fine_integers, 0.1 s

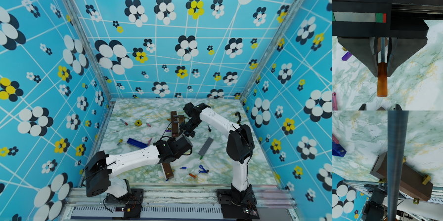R 282 -2 140, -32 56 -76, -55 -76 -33, 12. L 235 21 171, 65 -18 -74, -56 -77 -31, 28. Camera -118 69 883, 64 1 -77, 1 -100 -1
28243,-177,14048,-24736,6545,6588,1183,23538,2071,17115,-26593,10423,-11089,2750

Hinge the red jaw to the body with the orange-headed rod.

28233,-183,14057,-24736,6545,6588,0,24568,1852,15829,-26491,10311,-11172,2788
